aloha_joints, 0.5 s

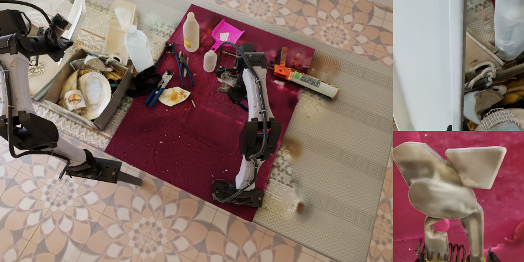R joints 10 116 110 -85 0 -50, 375 -242 148, -1 0 -100, 87 -50 -1, 48. L joints 25 97 102 -59 31 54, 418 410 289, 68 -24 -69, -54 -81 -25, 5. Camera -49 -138 1015, 28 4 -96, 17 -99 0
[0.431, 1.690, 1.785, -1.034, 0.536, 0.950, 0.06, 0.178, 2.021, 1.915, -1.479, 0.002, -0.865, 0.52]

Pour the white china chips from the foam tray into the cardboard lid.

[-0.262, 1.427, 1.583, -1.110, -0.287, 0.983, 0.03, 0.178, 2.021, 1.915, -1.479, 0.002, -0.865, 0.05]
